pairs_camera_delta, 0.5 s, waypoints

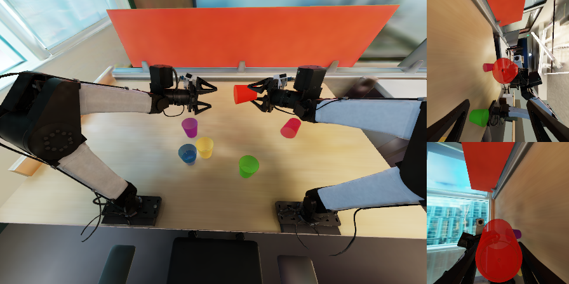R 151 -191 542, -75 -35 56, 32 56 77, 61. L -10 -173 544, 95 -6 29, 24 -42 -87, 94. Camera 567, -2 -58 -82

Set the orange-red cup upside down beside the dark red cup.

R: position x=+54 y=+38 z=+29 rotation rx=-6.2 ry=+19.0 rz=-18.1 grip=-6 | L: position x=-20 y=+57 z=-5 rotation rx=+15.1 ry=-10.8 rz=+21.6 grip=+1
